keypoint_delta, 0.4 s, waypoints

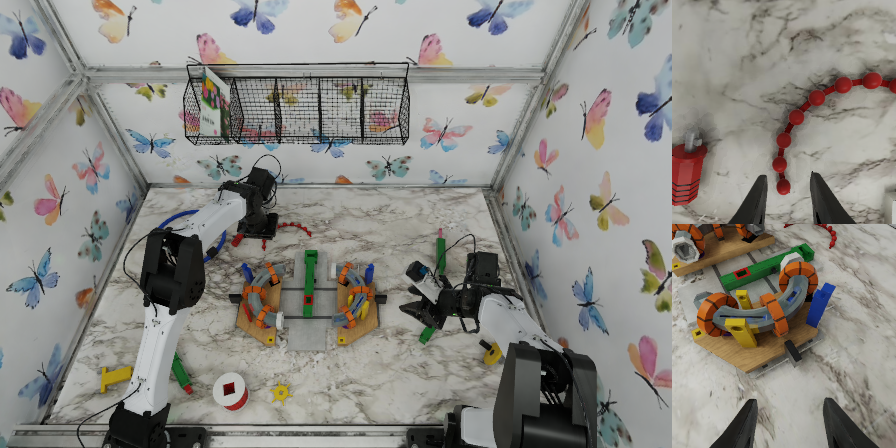R 171 776 405, -67 63 39, 50 -1 86, 51. L -202 843 643, 4 96 27, 99 -1 -10, 33. Camera 883, 0 78 63, 100 0 0

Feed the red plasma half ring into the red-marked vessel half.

R500500500497500496502500504 L495523504502502495494502497
